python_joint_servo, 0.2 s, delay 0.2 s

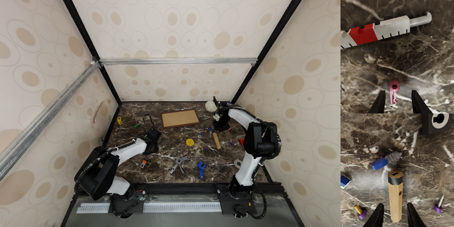R joints 2 113 87 -64 0 0, 370 -293 75, 0 0 -100, 1 -100 0, 31. L joints -30 87 42 -35 -9 -44, 244 194 29, 23 4 -97, 25 -97 2, 38. Camera -55 64 799, 63 -1 -77, -1 -100 0
right.servo_j([0.031, 1.976, 1.524, -1.113, 0.007, 0.004])
right.gripper.move(0.031)
left.servo_j([-0.528, 1.517, 0.729, -0.603, -0.161, -0.767])
left.gripper.move(0.038)

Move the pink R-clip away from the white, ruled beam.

left.servo_j([-0.507, 1.560, 0.706, -0.535, -0.172, -0.759])
